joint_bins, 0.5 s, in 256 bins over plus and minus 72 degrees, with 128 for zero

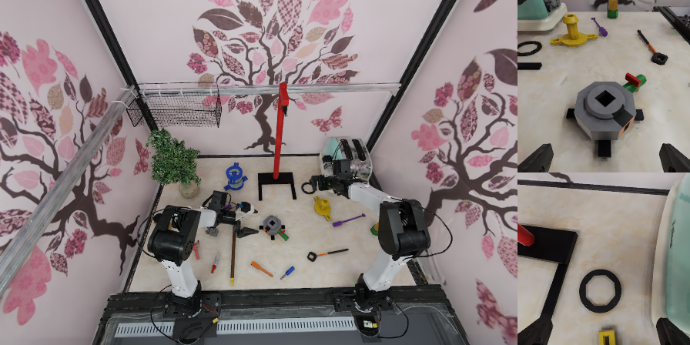R joints 7 103 66 -10 -7 0, 469 -236 118, 68 19 -71, 18 -98 -9, 87. L joints -15 104 45 2 65 55, 291 76 75, 0 -93 -37, -100 0 -1, 87. Camera -127 63 894, 65 -1 -76, -3 -100 -1

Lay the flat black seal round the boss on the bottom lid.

137 174 209 57 138 125 253 128 128 128 128 128 128 255
